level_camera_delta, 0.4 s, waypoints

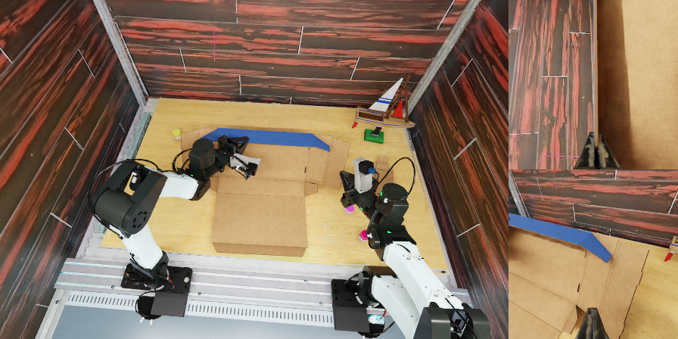R 274 698 440, -37 22 90, 92 0 38, 0. L -22 697 571, 67 10 73, -4 99 -10, 2. Camera 883, 1 84 55, 100 -1 0

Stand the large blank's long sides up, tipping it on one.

R500500500500500500500 L504485477509504496498
